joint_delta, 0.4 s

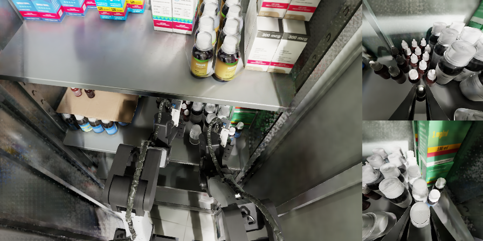R joints 19 87 32 23 29 17, 387 -86 90, 85 -24 -47, -26 -96 1, 35. L joints -1 106 40 38 10 5, 460 83 59, 87 -20 -45, -22 -98 0, 19. Camera -3 9 843, 50 7 -87, 14 -99 0

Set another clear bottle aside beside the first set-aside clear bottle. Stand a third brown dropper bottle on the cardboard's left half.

R524346466398383430493 L533342474334509500493
